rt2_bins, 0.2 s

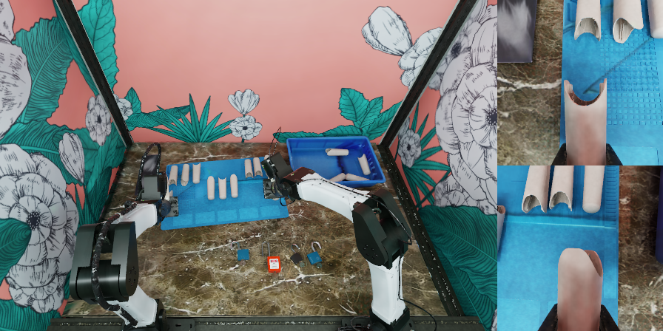R 432 -36 90, 53 10 -84, 13 -99 -4, 28. L 381 338 58, 56 9 -83, 11 -99 -3, 27. Camera -119 64 891, 64 -1 -77, -1 -100 1

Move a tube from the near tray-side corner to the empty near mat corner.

0 123 134 120 128 129 130 233 128 128 128 129 128 129 233
